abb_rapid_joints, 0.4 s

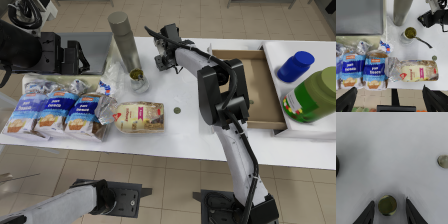R joints 25 151 126 -27 -7 -6, 577 85 15, 50 38 -78, 57 -82 -4, 42. L joints 13 78 99 -84 6 11, 277 257 313, 47 0 -88, 2 -100 1, 92. Camera 52 -1 566, 44 6 -90, 8 -100 -3
T_ROB_R: MoveAbsJ [24.8,150.9,126.1,-27.4,-7.4,-6.1], vmax, fine, tool0;
T_ROB_R: g_MoveTo 42.1;
T_ROB_L: MoveAbsJ [13.0,77.9,99.3,-84.4,6.4,10.7], vmax, fine, tool0;
T_ROB_L: g_MoveTo 91.8;

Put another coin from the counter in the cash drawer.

T_ROB_R: MoveAbsJ [25.2,150.1,124.3,-27.1,-6.7,-6.2], vmax, fine, tool0;
